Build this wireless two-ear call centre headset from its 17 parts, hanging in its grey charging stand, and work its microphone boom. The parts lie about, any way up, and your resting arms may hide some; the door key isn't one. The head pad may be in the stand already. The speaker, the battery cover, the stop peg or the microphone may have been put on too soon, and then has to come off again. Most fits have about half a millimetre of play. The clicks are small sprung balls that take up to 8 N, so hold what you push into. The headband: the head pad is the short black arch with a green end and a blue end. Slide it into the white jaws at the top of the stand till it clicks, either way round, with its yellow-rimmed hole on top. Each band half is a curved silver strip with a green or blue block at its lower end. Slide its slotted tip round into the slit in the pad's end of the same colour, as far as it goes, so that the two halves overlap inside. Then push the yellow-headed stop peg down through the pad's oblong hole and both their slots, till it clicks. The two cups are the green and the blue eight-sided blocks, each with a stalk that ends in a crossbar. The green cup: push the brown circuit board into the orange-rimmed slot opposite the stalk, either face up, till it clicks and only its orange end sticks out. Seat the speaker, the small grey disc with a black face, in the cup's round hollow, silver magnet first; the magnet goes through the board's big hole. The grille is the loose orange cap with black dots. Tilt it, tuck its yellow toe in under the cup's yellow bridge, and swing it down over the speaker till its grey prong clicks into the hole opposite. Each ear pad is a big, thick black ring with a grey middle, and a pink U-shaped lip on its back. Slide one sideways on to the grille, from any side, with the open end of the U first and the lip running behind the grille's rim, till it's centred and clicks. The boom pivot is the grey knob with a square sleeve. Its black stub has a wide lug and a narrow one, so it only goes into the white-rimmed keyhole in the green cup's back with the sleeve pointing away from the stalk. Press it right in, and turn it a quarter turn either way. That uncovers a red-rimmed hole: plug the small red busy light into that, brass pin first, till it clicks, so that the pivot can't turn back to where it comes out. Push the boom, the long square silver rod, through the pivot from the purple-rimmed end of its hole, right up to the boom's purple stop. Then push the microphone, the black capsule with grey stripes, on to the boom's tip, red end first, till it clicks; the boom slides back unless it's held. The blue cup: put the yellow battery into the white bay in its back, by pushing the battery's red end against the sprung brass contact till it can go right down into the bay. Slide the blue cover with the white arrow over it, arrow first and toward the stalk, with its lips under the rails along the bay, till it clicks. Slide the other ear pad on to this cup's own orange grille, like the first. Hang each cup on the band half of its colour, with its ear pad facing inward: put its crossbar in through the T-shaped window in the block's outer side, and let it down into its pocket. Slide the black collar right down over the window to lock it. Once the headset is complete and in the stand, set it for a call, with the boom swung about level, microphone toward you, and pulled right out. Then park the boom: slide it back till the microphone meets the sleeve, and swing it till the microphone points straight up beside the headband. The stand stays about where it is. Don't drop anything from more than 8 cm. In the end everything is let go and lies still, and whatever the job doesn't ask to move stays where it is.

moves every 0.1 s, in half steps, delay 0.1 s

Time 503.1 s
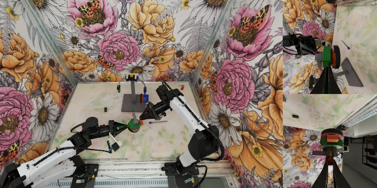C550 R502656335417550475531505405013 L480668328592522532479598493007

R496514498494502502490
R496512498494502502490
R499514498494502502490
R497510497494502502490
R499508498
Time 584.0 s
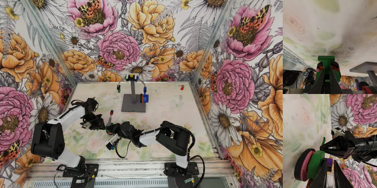C550 R450690340412529538473404511017 L436705343540591490500512599011

R549486465500506500500
R558482463498508501500 L501500504
R569490465497512500500 L501500504
R578498473494516499500 L503498500505508496490
R583500482494518499500 L506496498506516495490
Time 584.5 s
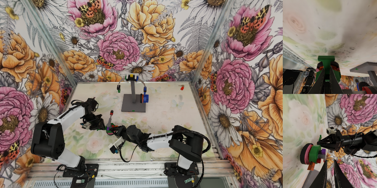C550 R461681332412523542479403509017 L437705343540591489500512599011

R583496492494520502523 L511488504514536486490
R584492496495520504523 L516478510521554478490
R569500503494520502513 L521466526530572468490
R557510510494518499500 L525460537538582461490
R549520519493518498500 L522460544544584459490
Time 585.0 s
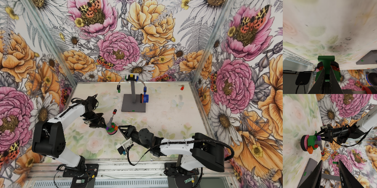C550 R474671331415512551491401507039 L439700347547588488531496595011

R548524521492518496500 L524460542547586457490
R547518523493518498500 L524460542550584457490
R544510523493518501500 L524462542552584456490
R536518522493516501500 L524462542556580455490
R527528524492514496500 L522462544559578455490
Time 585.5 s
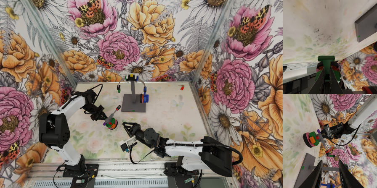C550 R481665334419505558498400506039 L443693359559579488567460562011

R520532525492514496500 L524462542563576454490
R519528526493512498500 L524464545565572453490
R517526525493512498500 L524466545568570453490
R516526526493512498500 L522466546569566452490
R509530518492510496500 L517474530549548463490
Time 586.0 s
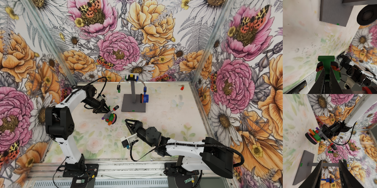C550 R483664338422503563501400506039 L448686370572568488569427502011

R507532512492508496500 L512482511530528473490
R505534509492506493500 L509490498512514483490
R503532507492504493500 L506492495501506486490
R503534507492504493500 L505494496500502487490
R503534507492502493500 L504494499498500488490
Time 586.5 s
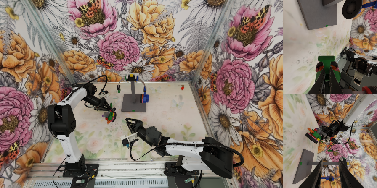C550 R484664338423503564502400507039 L449685370575565488564424488011

R504530505493502495500 L503498500497500490490
R505522503496502495500 L502500499495500494490
R504516499
R502512499
R502508499
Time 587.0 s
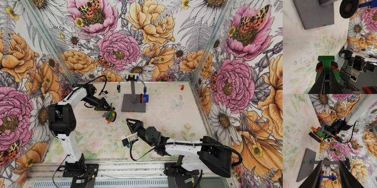C550 R484667339424506565500400509039 L449685370578561486560421489011

R500506500
hold
hold
hold
R502494506500502503500 L504494517524514491490
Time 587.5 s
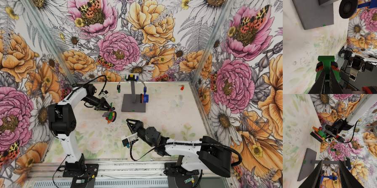C550 R484668339424506565500400509039 L449684370578561487560421489011

R504490512501504504500 L508486535548530479490
R505486519502506506500 L512482550567540469490
R505480522502508509500 L513480554576546464490
R502476524503508510500 L513480548582546465490
R496472527504508512500 L515478547586544464490
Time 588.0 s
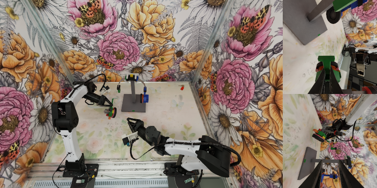C550 R485669342426506567500400510039 L450682379584553489541424450011

R494466531506508513500 L517476543591542463490
R491456533505508516500 L515476544593540463490
R488446543508512519500 L514480546596536463490
R487444551508514522500 L512482547596532463490
R483450558509514521500 L511486545590526465490
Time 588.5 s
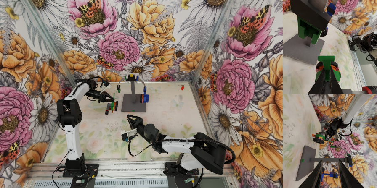C550 R484668348431503572505401509039 L452679388592538493511458410011

R484452559508514519500 L509488546584522468490
R478454559508512519500 L512492544565514476490
R477454557508512519500 L517494546549510481490
R474458557508512519500 L523496541531506488490
R474462557507512518500 L530496543521504491490
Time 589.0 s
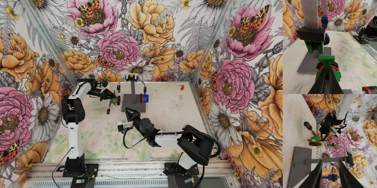C550 R480666360438497578512401506039 L454679397596528497499494400011

R471464560507512518500 L524496527512504493490
R469464564507512518500 L520496515509504495490
R465468565507512515500 L517496505505502496490
R463472566506512513500 L513496500
R464474557504508512500 L512498498
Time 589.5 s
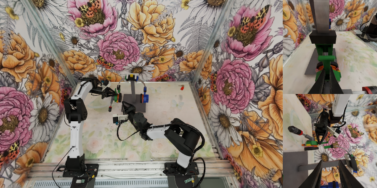C550 R474665371443493582518402504039 L455680400596527497498498400011

R468478549506506511500 L512496498
R470478542505506509500 L510494497
R470478540505504509500 L507490499
R480478529503504507500 L503490500
R489480519504502505500 L500488500
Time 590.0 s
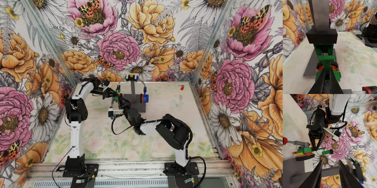C550 R468664379446489584522402502039 L456680400597526497497498400011

R496486511 L499490498
R496488508 L499490498
R495488507 L499488498
R495488507 L499488498
R497490505 L499490498
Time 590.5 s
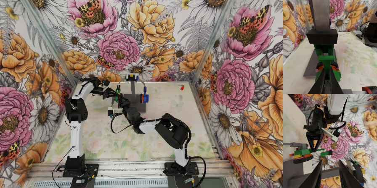C550 R467663380447488584523403501039 L456680400597526497497498400011

R498494504 L500494500
L500500500
L500504500
L498504501
L500504500
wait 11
L503500503499500498490
L504498505499500496490
L505498506499500493490
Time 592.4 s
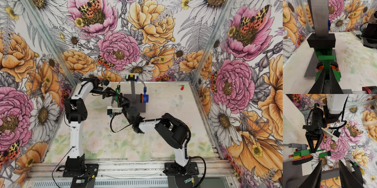C550 R467662380447488584523403500040 L456679400597525497497498400011

L509496508499500493490
L510498510501502492490
L510500510501502492490
L510502510499502493490
L511512507497502493490
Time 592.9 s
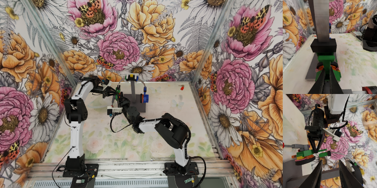C550 R467662380447488584523403500040 L457676400597522497497501400011

L509518508496502495490
L508518507
L505516506
L504514505
L502514506
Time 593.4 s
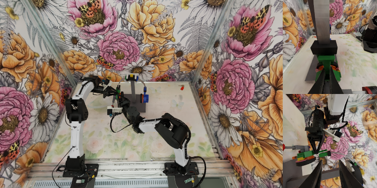C550 R467662380447488584523403500040 L458677401598522497497500400011

L502514506
L504514505
L503510500
hold
hold
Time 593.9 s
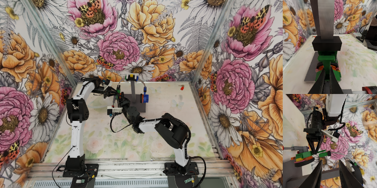C550 R467662380447488584523403500040 L459678401598521496496499400011

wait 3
L502500499
L503500497
L504500499
L506500498
L507494499
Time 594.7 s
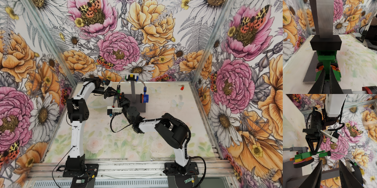C550 R467662380447488584523403500040 L459679401598520496496498400011

L506492498
L506484498504502502490
L506478498506502501490
L506476498506502501490
L506488498
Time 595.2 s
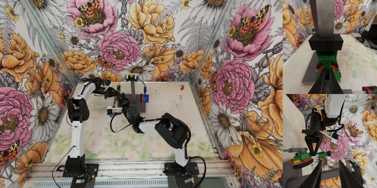C550 R467662380447488584523403500040 L460680401598520495496497400011

L506490498
L506490498
L506490498
L506492498
L504492499
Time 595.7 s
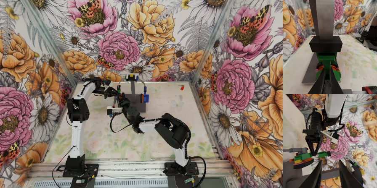C550 R467662380447488584523403500040 L460679401598520495496497400011

L504494499
L504494499
hold
L493502501
L490502503
L491502502
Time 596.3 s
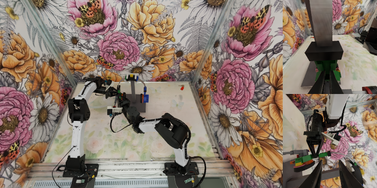C550 R467662380447488584523403500040 L462678400598520494494498400011

L493502501
L494502499
L496502501
L496502501
L496500501
L496500501
L496502501
L496502501
L494500502
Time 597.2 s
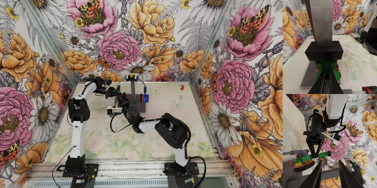C550 R467662380447488584523403500040 L462678400598519494494498400011

L494500502
L494502502
L497500503
L496502501
L496504501501500504490
L496506501
L496506501502500506490
L498510501502500506490
L498512501501500507490
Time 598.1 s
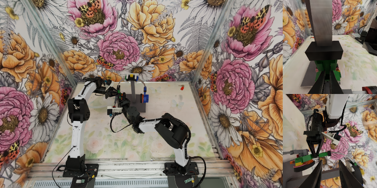C550 R467662380447488584523403500040 L462678400598520494494498400011

L498512501502500509490
L497514500502500509490
L497516500500500510490
L497518500500500510490
L497518500500500510490
L497518500500500510490
L497518500500500510490
L497518500500500510490
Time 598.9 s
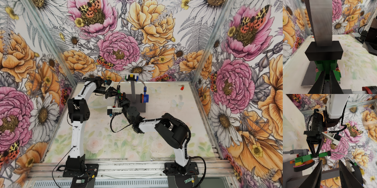C550 R467662380447488584523403500040 L462678400598521494494498400011

L497518500500500510490
L497518500501500507490
L498518501501500507490
L498516501
L498516501
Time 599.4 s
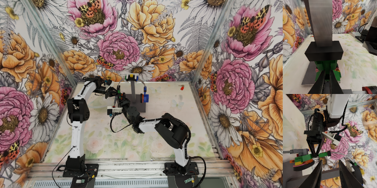C550 R467662380447488584523403500040 L461678400597523494494499400011

L498516501
L498516501
L502516499
L504516499497502505490
L506516498
L509516498
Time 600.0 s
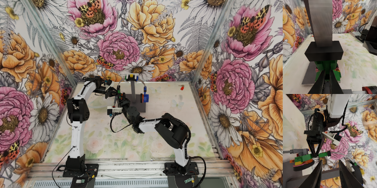C550 R467662380447488584523403500040 L461678400597524494494499400011

L509516498
L509516498
L509516498
L509516498
L509516498
L509516498
L509514498
L506514498
L506512498
L506512498
L504512499
L503512500
L500512500
L500510500
L500510500
L500510500
L500508500
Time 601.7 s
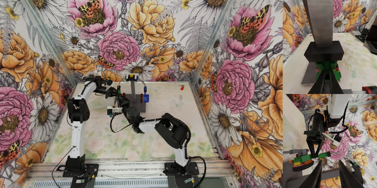C550 R467662380447488584523403500040 L462679400597525494494498400011

L500508500
L500508500
L500508500
L498506501
L497506500
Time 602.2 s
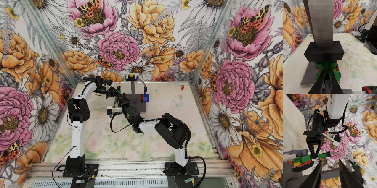C550 R467662380447488584523403500040 L462679400597524494494498400011

L497506500
L499506498
L500504500
L500504503
L501504504501498502490
L499502506
hold
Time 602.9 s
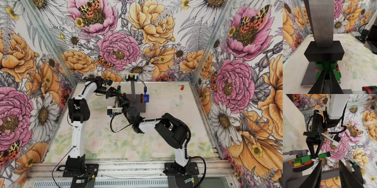C550 R467662380447488584523403500040 L463679400598521494494498400011

L498500501502496506490
L498498501501496504490
L498498501502496506490
L498488504504496505490
L499482498
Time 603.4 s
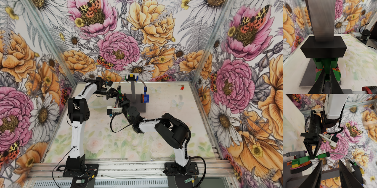C550 R467662380447488584523403500040 L463681401598521495495498400011

L498480494500498503490
L499480496
L499482496
L501482494
L501482494
L501482494
L499482496
L500482497
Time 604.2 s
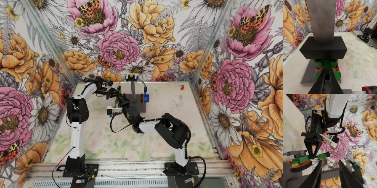C550 R467662380447488584523403500040 L462681400597525496496497400011

L500484497
L502484499
L502484499
L503484500
L503486500
L503486500
L503486500
L503486500
L503486500
L501488502
L501488502
L501488502
L501488502
L501490502
L501490502
L501490502
L501490502
L500492500
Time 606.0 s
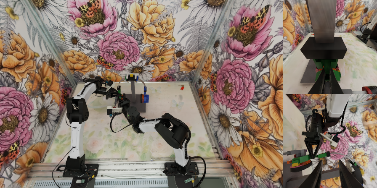C550 R467662380447488584523403500040 L462681400597525496497497400011

L500494500
L502494499
L502494499
L502496499
hold
hold
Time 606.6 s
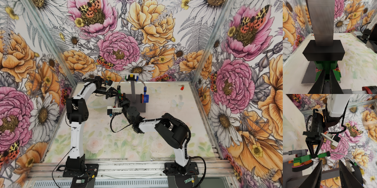C550 R467662380447488584523403500040 L462679400597524496496498400011

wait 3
L500506500
L500508500
L500510500
L500512500
L499514498496500501490
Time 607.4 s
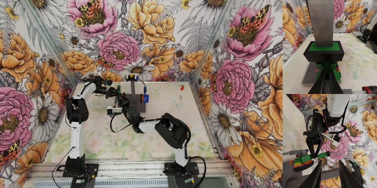C550 R467662380447488584523403500040 L462679401597523496496499400011

L500516497
L500518497493500501490
L500520497493500501490
L499520498494500502490
L500520497494500502490
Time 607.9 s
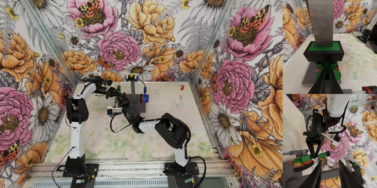C550 R467662380447488584523403500040 L462679400597523496496499400011

L500520497494500502490
L499520498494500502490
L499520498494498502490
L499520498494498502490
L499516498
L500504503
L498506501
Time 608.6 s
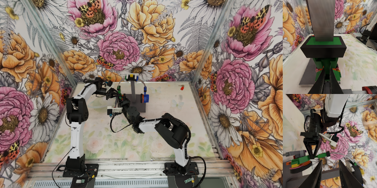C550 R467662380447488584523403500040 L462681400598522496497496400011

L498504501
L497506500
L499506498
L499506498
L500506500
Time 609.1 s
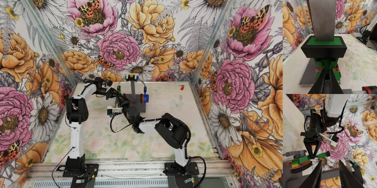C550 R467662380447488584523403500040 L462681400597522496497496400011

L498504501
L498504501
L500504500
L500504500
L500504500
L498504501
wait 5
L503484500505502496490
L506464501510502490490
L506466501510502490522
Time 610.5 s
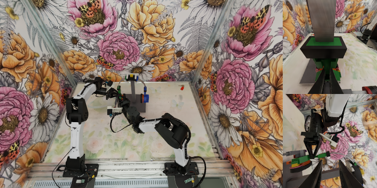C550 R467662380447488584523403500040 L462681400597524496497497400011

L504470502508502488522
L503476500507502489518
L503482500505502491500
L492486506507498492500
L482488512509496492500
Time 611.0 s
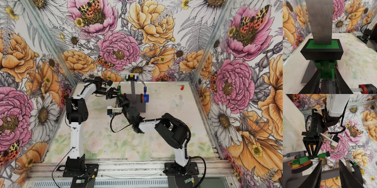C550 R467662380447488584523403500040 L462680400597524497497498400032

L471490515518492493500
L460494517523490494500
R504508505494502505500 L451494519540488496500
R508516507488504510500 L450492525554488497500
R513524516470512527500 L454492517574488502500
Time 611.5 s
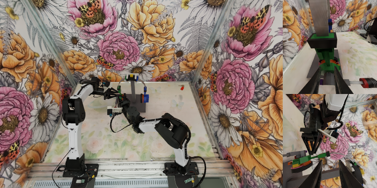C550 R467662380447488584524403501040 L456681401597523505503510401032

R513532523454520542500 L458490511589490505500
R511528530443528559500 L461490496606490510500
R508522532440534572500 L461488490618490512500
R505522529442538581500 L465492472623490516513
R506528526444542584500 L467490465629488516513
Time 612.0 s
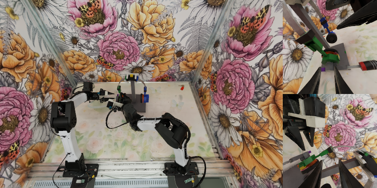C550 R469664386464498593557421520040 L449683394595521522507557418038

R507532528450546587500 L471490454629488519507
R510530528455550588500 L474490449629488519500
R507524528465550587500 L477492444620488521500
R505520525474550585500 L481496438612488520500
R500518523482544574500 L486500442593490517500
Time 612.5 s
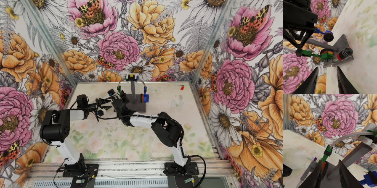C550 R468665391490508599594468512040 L446689378592512538502594466045

R498516520488540564500 L490504446578490514500
R496512514492528545500 L493508459554492510500
R490508510497520531500 L494518467535494505500
R494510502497512515500 L495518484521494504500
R495512497496506508500 L494514492513496503500
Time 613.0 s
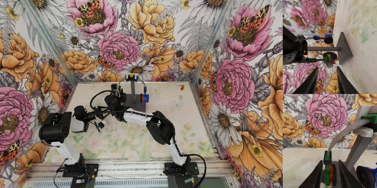C550 R465665395504510599600498496040 L446692369590505542498600493045

R498514494 L493506498510496502500
R496512495 L493508498507496502500
R496510495 L493508498506496501500
R496508495 L493508498
R495506497 L494510499
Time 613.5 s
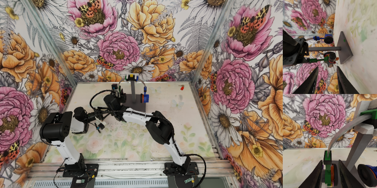C550 R465666395505511599600499495040 L445692369590504544497600498045

R495504497 L497508500
R497504500 L499504498
hold
hold
hold
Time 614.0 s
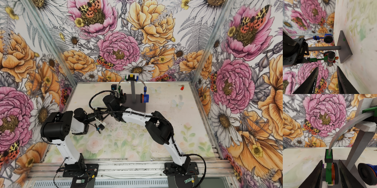C550 R465667395505512599600499495040 L445693369589503544497600499045

hold
R498500507
R497502513502502499500
R497502518
R497504518500504497500
R499500518
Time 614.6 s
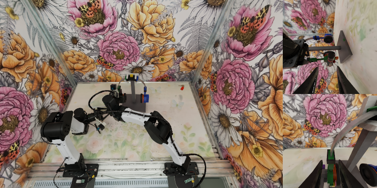C550 R463667396506511599600500494040 L445693369589503544497600499045

R502498519
R508500517
R510502515
R510502512
R508502509
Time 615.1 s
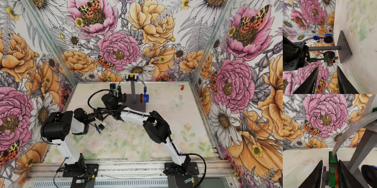C550 R463667397506511599600500493040 L445693369589503544497600498045

R506500508
R506500508
R506500508
R504500505
hold
hold
